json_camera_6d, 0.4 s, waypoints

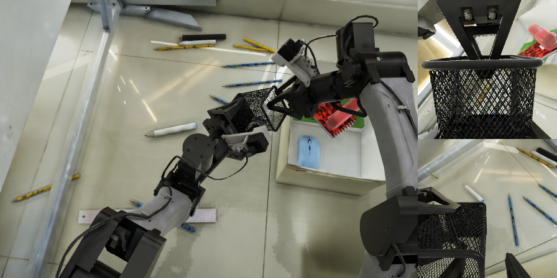R 149 -89 730, -70 9 71, 50 -64 58, 46. L 85 -52 742, 65 -66 38, 49 75 45, 74. Camera 845, 0 -37 -93
{"right": {"position": [0.149, -0.089, 0.730], "rotation": [-0.502, -0.764, -0.405, 0.504, -0.639, 0.581], "gripper": 0.046}, "left": {"position": [0.085, -0.052, 0.742], "rotation": [0.579, 0.106, -0.809, 0.490, 0.747, 0.448], "gripper": 0.074}}

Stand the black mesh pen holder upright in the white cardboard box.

{"right": {"position": [0.149, -0.090, 0.729], "rotation": [-0.497, -0.762, -0.416, 0.500, -0.643, 0.581], "gripper": 0.000}, "left": {"position": [0.085, -0.052, 0.742], "rotation": [0.581, 0.110, -0.806, 0.487, 0.747, 0.453], "gripper": 0.034}}
